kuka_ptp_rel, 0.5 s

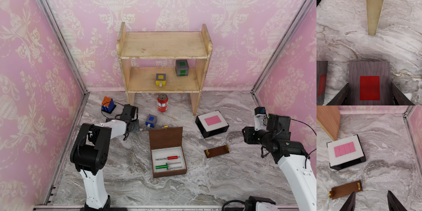R joints -7 58 50 -38 -5 -5, 298 -328 200, 71 0 -71, -1 -100 -1, 49. L joints -12 111 63 -10 -10 -15, 442 235 23, 54 6 -84, 10 -100 -1, 61. Camera -119 70 883, 64 1 -77, 0 -100 -1

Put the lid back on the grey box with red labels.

R: GRIP(49.8)
L: PTP_REL {A1 -0.08, A2 -0.01, A3 0.22, A4 -0.17, A5 0.06, A6 -0.02}
L: GRIP(56.1)
